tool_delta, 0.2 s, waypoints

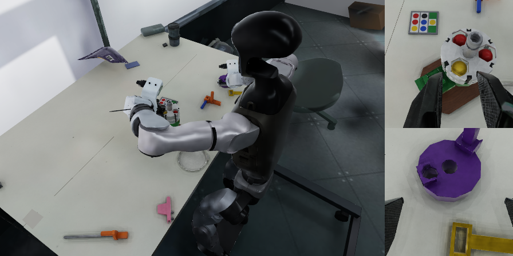R 168 775 918, -5 68 73, 100 -2 9, 83. L -107 617 603, 25 70 66, 93 0 -36, 27. Camera 825, 0 77 64, 100 0 0

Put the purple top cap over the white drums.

R504493502493506510501 L500500500500500500499
